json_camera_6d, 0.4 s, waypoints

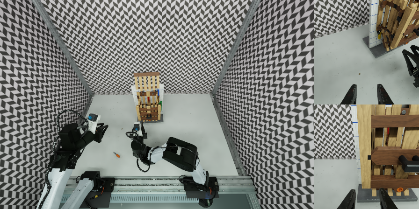R -114 125 816, -5 -78 62, 100 -4 2, 30. L -292 118 706, 37 -36 86, 91 32 -26, 25. Camera 887, -1 -63 -77
{"right": {"position": [-0.114, 0.125, 0.816], "rotation": [-0.009, -0.619, -0.786, 0.999, -0.042, 0.022], "gripper": 0.030}, "left": {"position": [-0.292, 0.118, 0.706], "rotation": [0.181, -0.876, -0.447, 0.912, 0.319, -0.256], "gripper": 0.025}}

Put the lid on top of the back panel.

{"right": {"position": [-0.120, 0.103, 0.833], "rotation": [-0.003, -0.618, -0.786, 0.998, -0.046, 0.032], "gripper": 0.029}, "left": {"position": [-0.292, 0.118, 0.706], "rotation": [0.181, -0.876, -0.447, 0.912, 0.319, -0.256], "gripper": 0.025}}
